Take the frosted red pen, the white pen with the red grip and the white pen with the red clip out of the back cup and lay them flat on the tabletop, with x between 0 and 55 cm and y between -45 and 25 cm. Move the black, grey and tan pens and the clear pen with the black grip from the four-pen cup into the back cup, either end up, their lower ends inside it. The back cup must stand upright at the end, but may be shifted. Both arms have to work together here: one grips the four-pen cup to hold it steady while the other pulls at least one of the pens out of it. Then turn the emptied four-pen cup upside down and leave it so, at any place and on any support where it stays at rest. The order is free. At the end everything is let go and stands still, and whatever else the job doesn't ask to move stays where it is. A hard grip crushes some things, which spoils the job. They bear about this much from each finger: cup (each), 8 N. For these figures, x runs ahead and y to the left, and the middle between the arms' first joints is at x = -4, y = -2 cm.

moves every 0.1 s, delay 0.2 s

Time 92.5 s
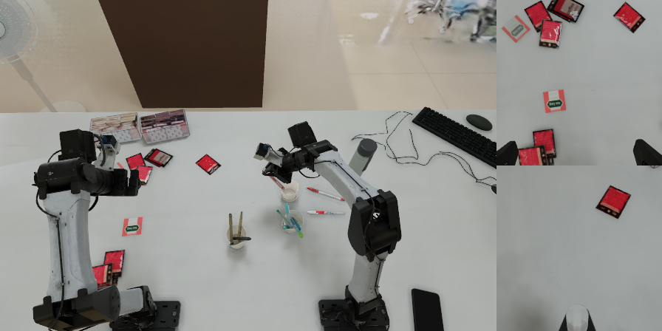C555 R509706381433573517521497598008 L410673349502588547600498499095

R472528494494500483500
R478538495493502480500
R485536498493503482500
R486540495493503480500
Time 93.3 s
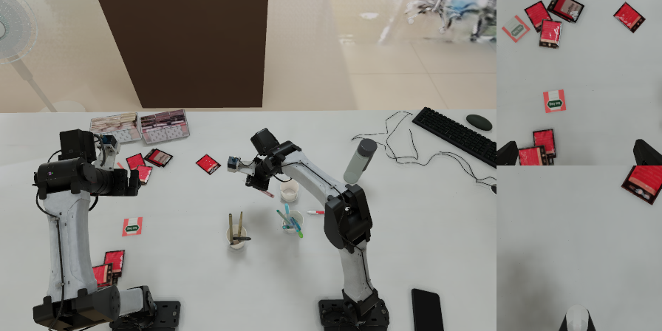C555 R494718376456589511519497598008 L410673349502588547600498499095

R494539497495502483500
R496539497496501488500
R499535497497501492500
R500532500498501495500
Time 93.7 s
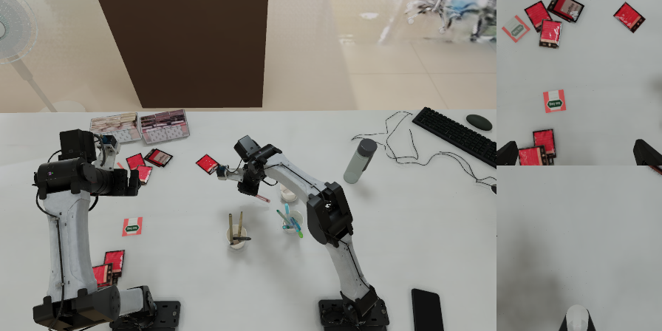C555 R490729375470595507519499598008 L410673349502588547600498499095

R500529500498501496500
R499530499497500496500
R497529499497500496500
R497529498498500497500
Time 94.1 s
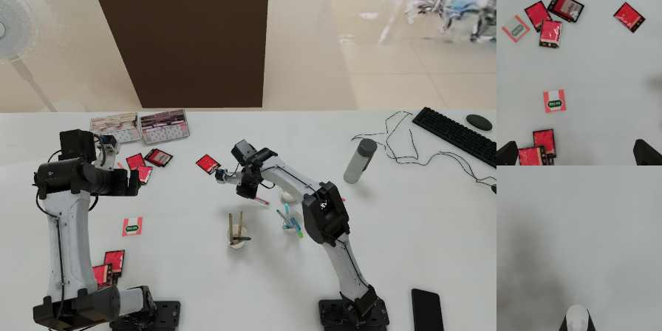C555 R490733375472596507520498598008 L410673349502588547600498499095

R497528498498499497500
R497526498498499497500
R497526498498499497500
R496529498498499497500
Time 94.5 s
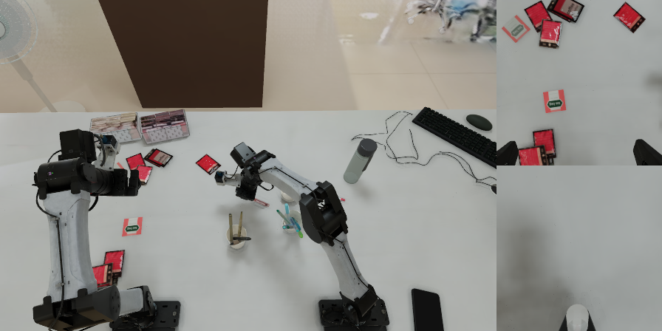C555 R489736376473596507521498598008 L410673349502588547600498499095

R496529498497499497500
R496529498497499498500
R497528498497499498500
R497527498497499498500
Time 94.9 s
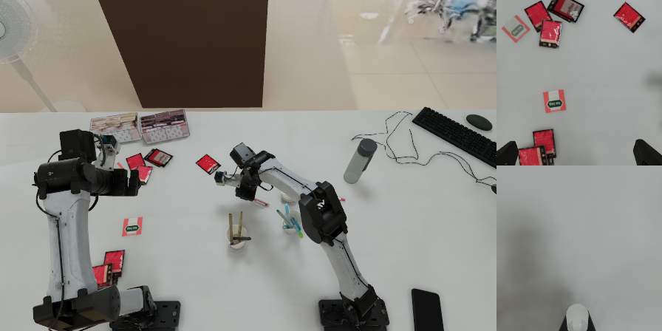C555 R489737376473596508521498598008 L410673349502588547600498499095

R498526497497499498500
R498526497497499498500
R499524497497499498500
R501519497497499498500
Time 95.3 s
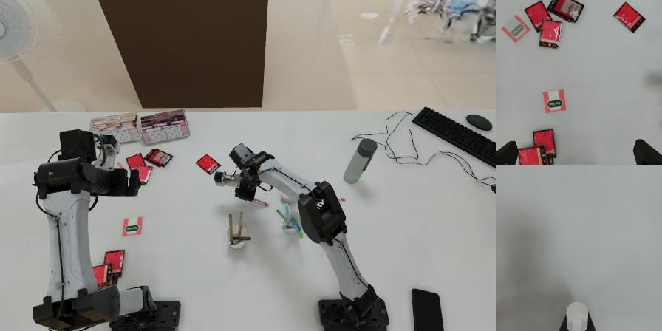C555 R488738376473596508521498598008 L410673349502588547600498499095

R503511497497499498500
R504503496498500498500
R503497496
R503495497
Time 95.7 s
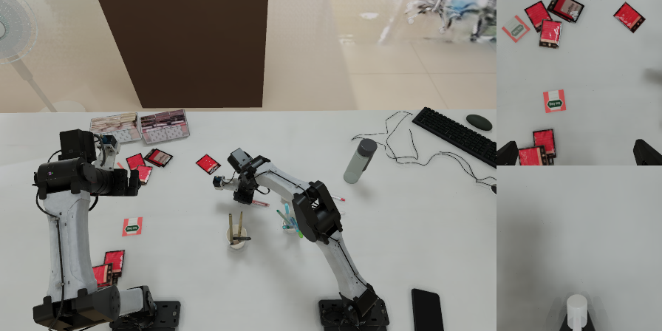C555 R487745376474596506520499598007 L410673349502588547600498499095

R503495498
R502494499
R500493500
R500493501
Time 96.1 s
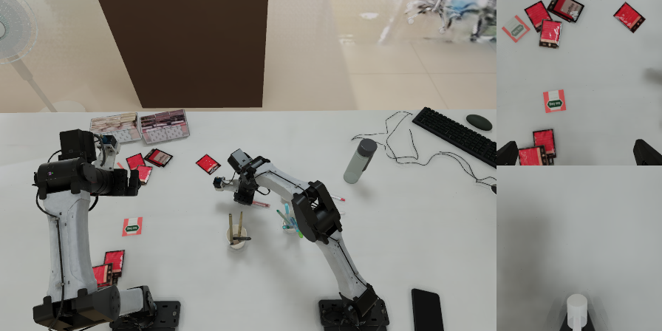C555 R488745375475597505520500598007 L410673349502588547600498499095

R500493501
R500493501
R500493501
R500493501
R500494501
R499494501
R498494502
R498494503
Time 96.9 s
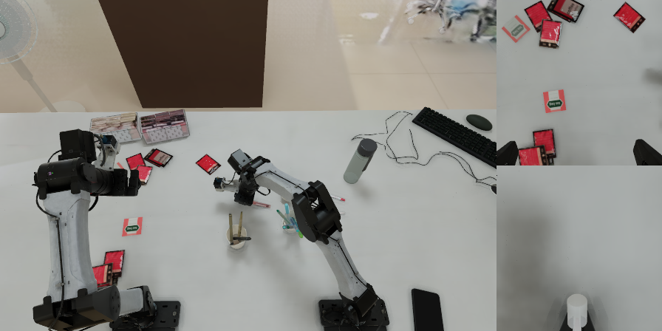C555 R488745375476597504520501598007 L410673349502588547600498499095

R497494504
R497494504
R497495504
R498496504
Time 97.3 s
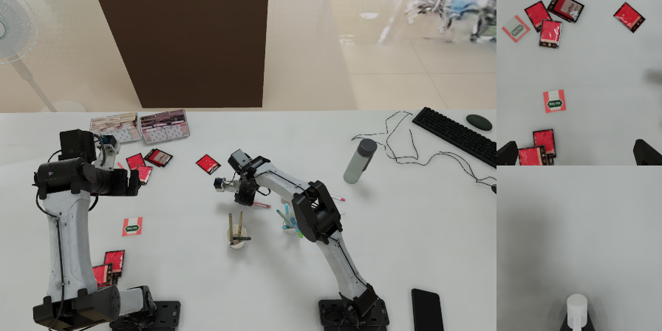C555 R489745374476597504520501598007 L410673349502588547600498499095

R498498503
R499499502
R499499502
R499499502501500500517
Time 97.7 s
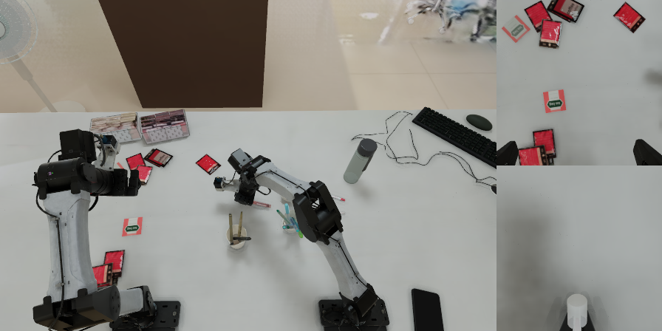C555 R489744374476597504520501598007 L410673349502588547600498499095

R499499502501500500518
R499499501500500500512
hold
R501483501
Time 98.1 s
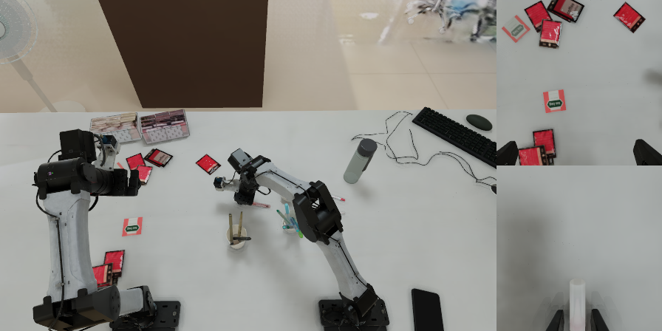C555 R489744375476597505520500598024 L410673349502588547600498499095

R503468499
R503455492499504501500
R503449484498509501500
R502452474496517501500
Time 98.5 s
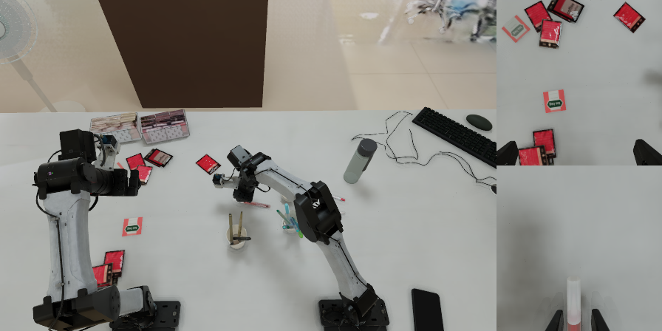C555 R488739376475597506520499598024 L410673349502588547600498499095

R500459470494523502500
R497469465492526502500
R498477463491528502500
R500487465490529501500
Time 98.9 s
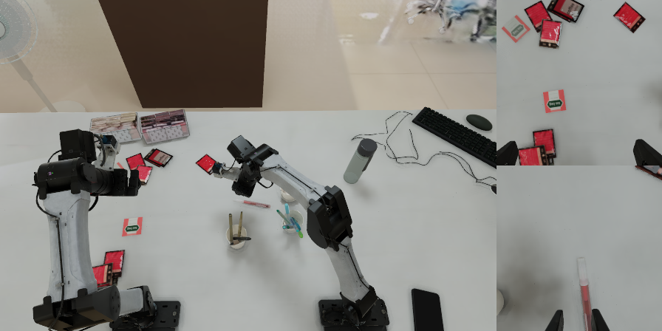C555 R487720371471595512534499594024 L410673349502588547600498499095

R500492467490530502500
R500496469490530503500
R499499470491530503500
R498501481494523502500
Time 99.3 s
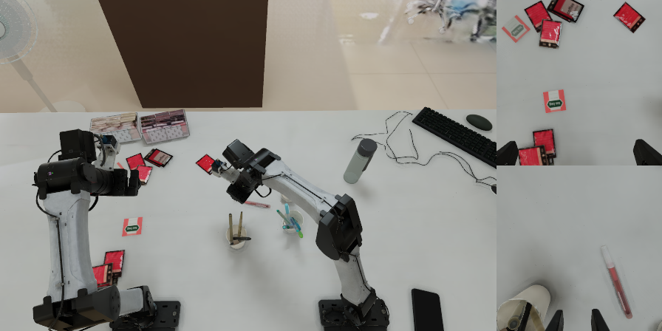C555 R486712361470595513557506582024 L410673349502588547600498499095

R497503484495521503500
R497505487496520503500
R498506485495519503500
R497505489497515502500
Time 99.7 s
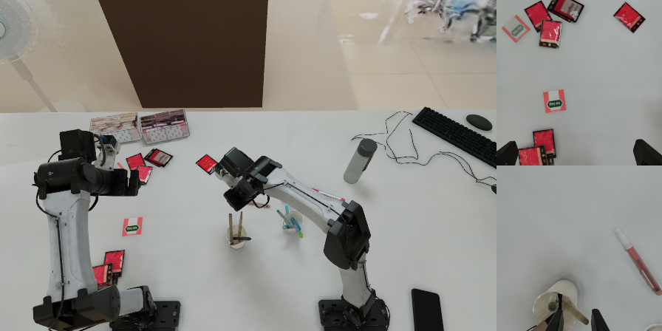C555 R485709354470594514573514567024 L410673349502588547600498499095

R497505491498513502500
R498506493498512502500
R498508492498511501500
R498507491498511501500
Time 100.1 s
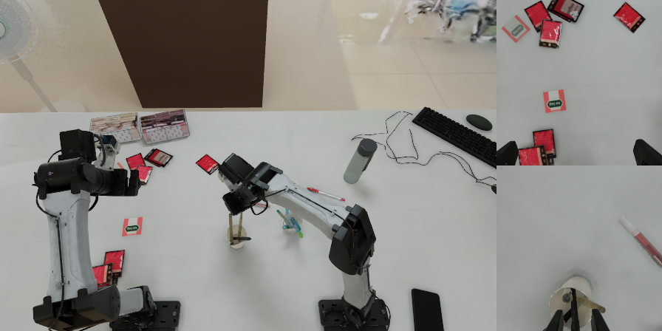C555 R485708350469594515581518556024 L410673349502588547600498499095

R497507491498511501500
R498507491498510501500
R499507495499508501500
R500507498499505500500
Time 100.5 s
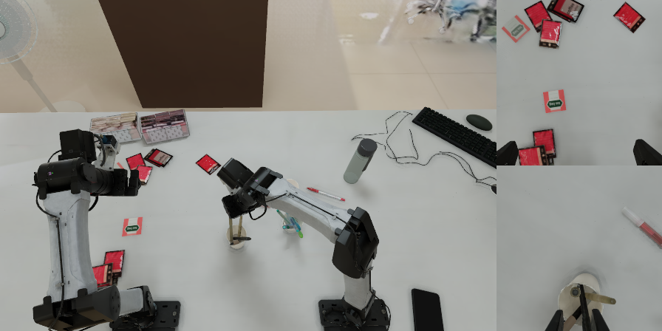C555 R484708347468593516585520548024 L410673349502588547600498499095

R500507500500503499500
R500507500
R500507500
R500507500
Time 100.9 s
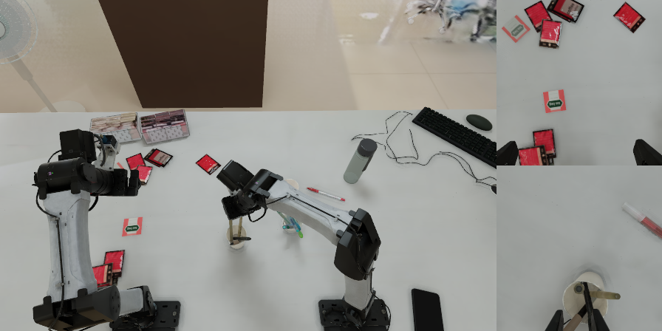C555 R484708346468593517587522544024 L410673349502588547600498499095

R500507499
R500507499
R500505499
R500503500
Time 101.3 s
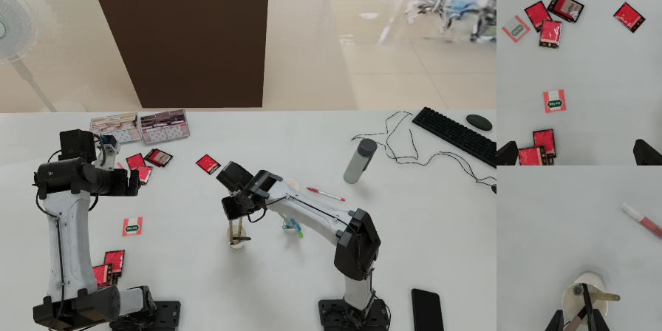C555 R484709346469593518588521543024 L410673349502588547600498499095

R500503500
R500502500
R500502500
R500502500
R500502500
R500502500
R500502500
R500502500
R500502500
R500502500
R500502500
R500502500
R500502500
hold
R500502500
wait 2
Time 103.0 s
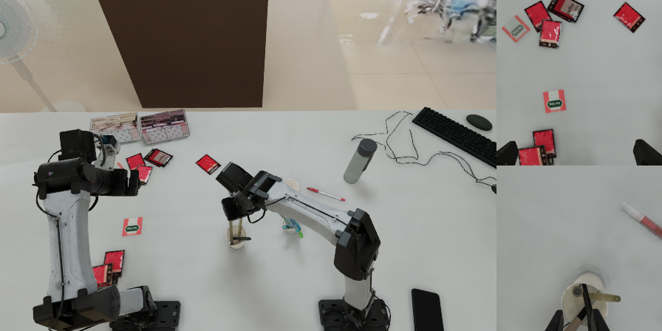C555 R484710346469593518588521543024 L410673349502588547600498499095

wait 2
R498509500
R496517500
R494523500
R495519500
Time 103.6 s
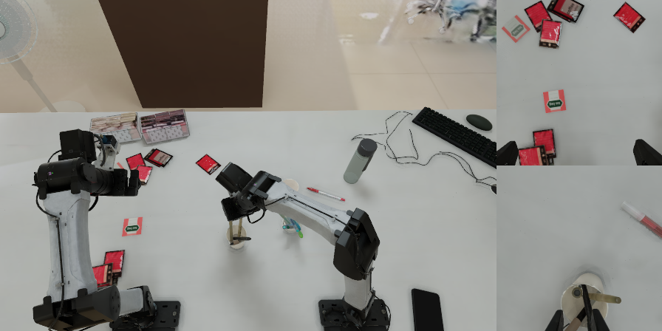C555 R484711346469593518588521543024 L410673349502588547600498499095

R493515501
R493510502
R493510502
R495512502
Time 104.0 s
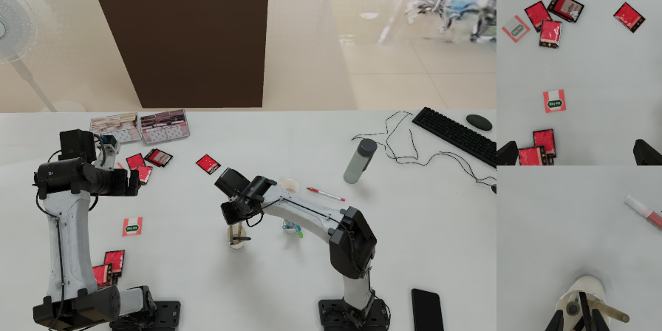C555 R483717346470594517588520544024 L410673349502588547600498499095

R495512501
R496512501
R496511501
R496509501
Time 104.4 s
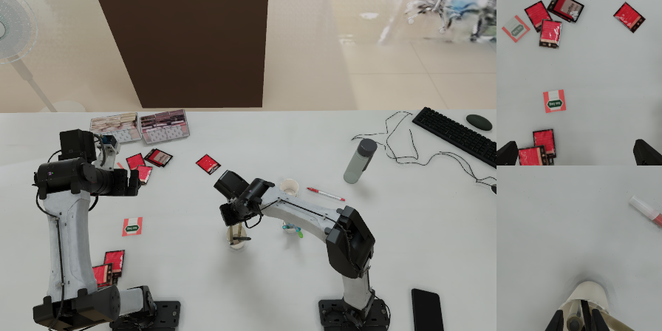C555 R482720346470594517588520544024 L410673349502588547600498499095

R497506501
R497504501
R499503500
R499503500
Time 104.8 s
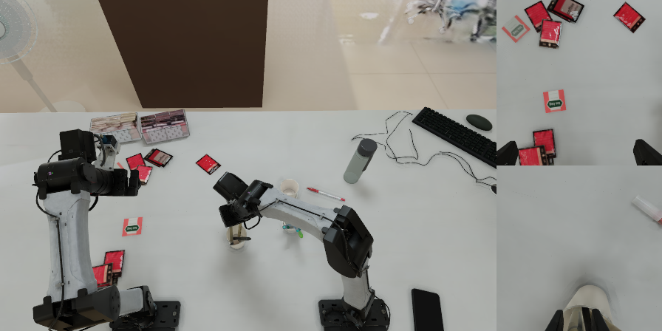C555 R481721346470594517588520544024 L410673349502588547600498499095

R499503500
R499503500
R500503500
R500502500
hold
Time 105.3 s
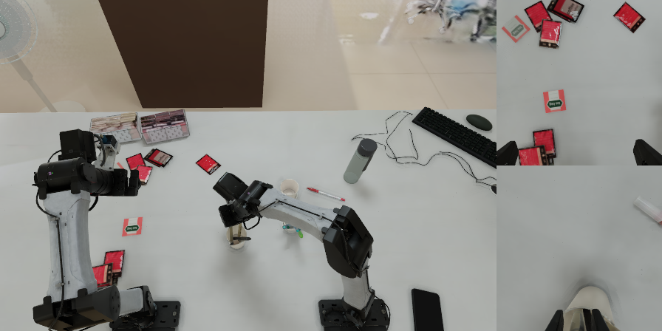C555 R481722346469593517588521544024 L410673349502588547600498499095

hold
hold
R500500500499500500481
R500500500499500500481
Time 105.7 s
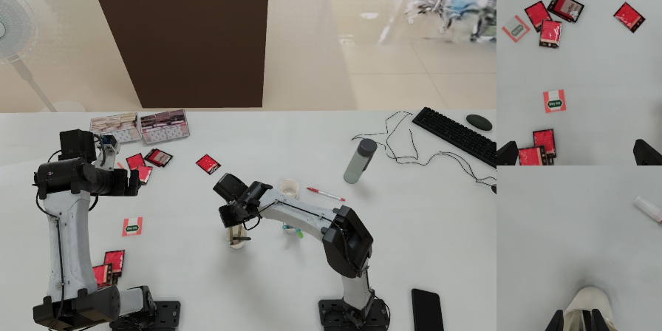C555 R481722346469593518588521543024 L410673349502588547600498499095

R500499500499500500493
hold
hold
hold
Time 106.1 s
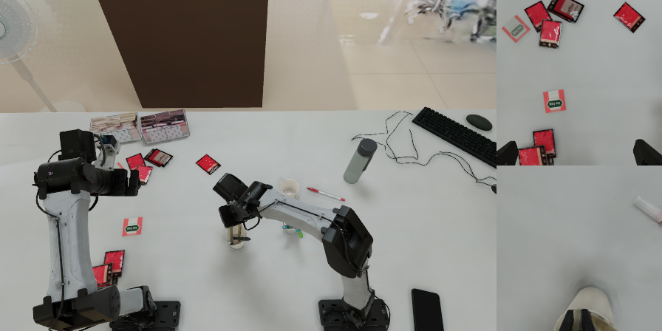C555 R481722346469593518588521543008 L410673349502588547600498499095

R502491502499500499500
R504483504498500498500
R506467507498499498500
R508455509497499498500
R509448515
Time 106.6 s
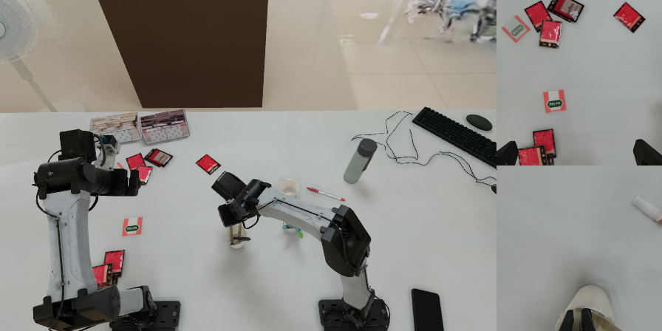C555 R480720347471594517588520543008 L410673349502588547600498499095

R510448516498499498500
R511469507498498497500
R512489498497498496500
R512503492496497495500
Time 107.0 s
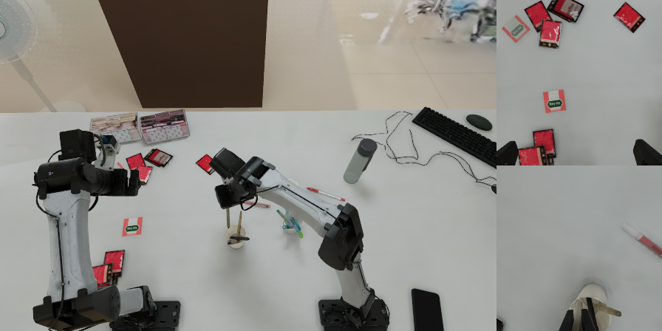C555 R479702354468593519588522542008 L410673349502588547600498499095

R508503495497498497500
R504501498
R503499500
R502498501
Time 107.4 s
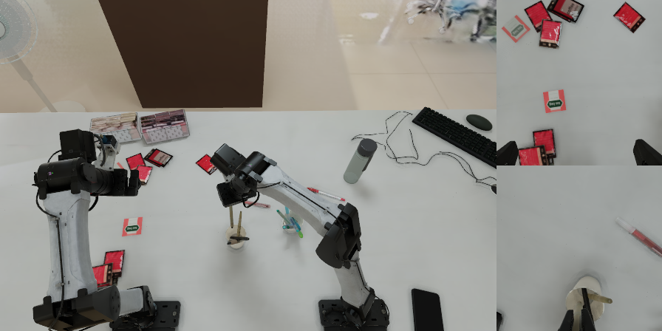C555 R481702353472595516589519542008 L410673349502588547600498499095

R502498501
R501498501
hold
hold
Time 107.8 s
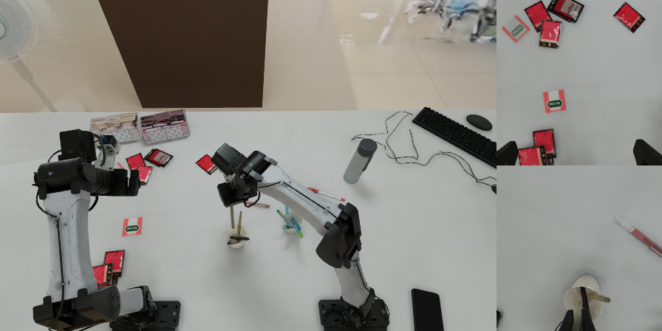C555 R482702353472595515588519543008 L410673349502588547600498499095

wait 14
R517484504504498497500
R534470508508497493500
R549456512511495490500
R556445514514494489500
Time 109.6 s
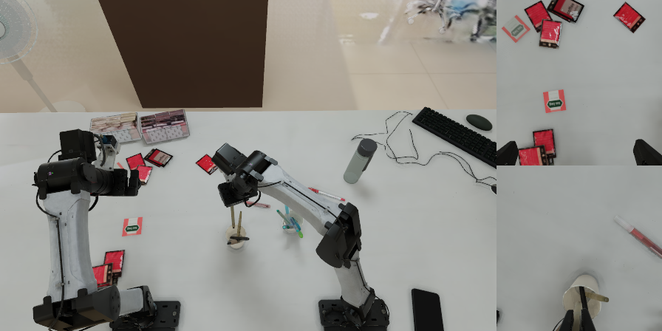C555 R484702353473595515588518544008 L410673349502588547600498499095

R554454517514493488500
R551470518513492486500
R545486519511492485500
R537501525510492485500
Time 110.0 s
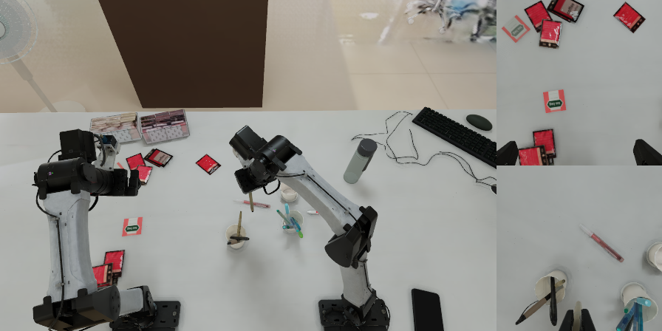C555 R498687359479594526587507548008 L410673349502588547600498499095

R530511530510492486500
R526517534511493487500
R519520537511493489500
R514520539513493491500
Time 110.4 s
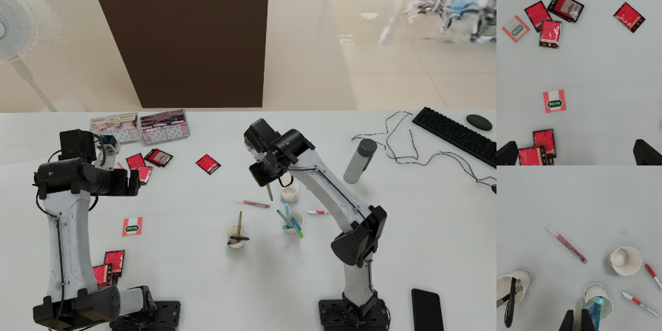C555 R509688367489594532584491553008 L410673349502588547600498499095

R511518541513494493500
R510520540513494493500
R509519540513495494500
R506517529510496495500
